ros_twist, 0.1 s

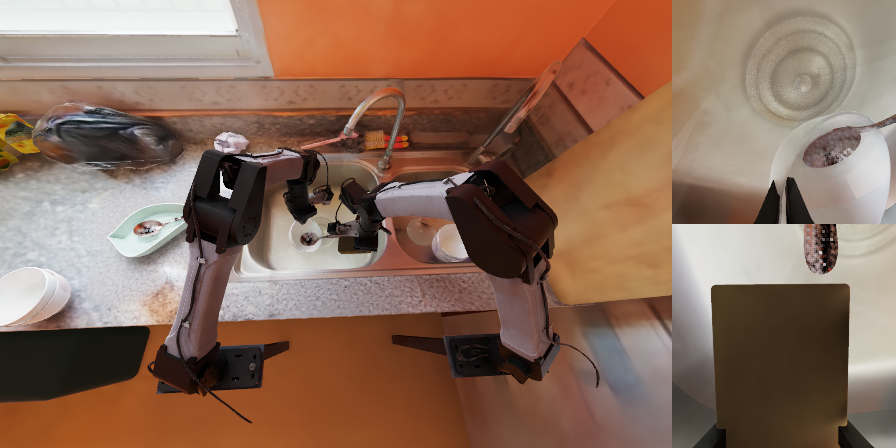R 316 -56 83, 0 0 -100, 99 -13 0, 57. L 399 142 80, -17 2 -99, -85 -51 13, 5. Camera 62 56 741, 44 -4 -90, -4 -100 2

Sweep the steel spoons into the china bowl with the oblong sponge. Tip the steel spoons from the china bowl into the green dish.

right_twist: {linear: {x: -0.013, y: 0.028, z: -0.008}, angular: {x: 0.00, y: 0.00, z: 0.00}}
right_gripper: {position: 0.016}
left_twist: {linear: {x: 0.038, y: 0.043, z: 0.073}, angular: {x: 0.01, y: -0.08, z: 0.16}}
left_gripper: {position: 0.000}
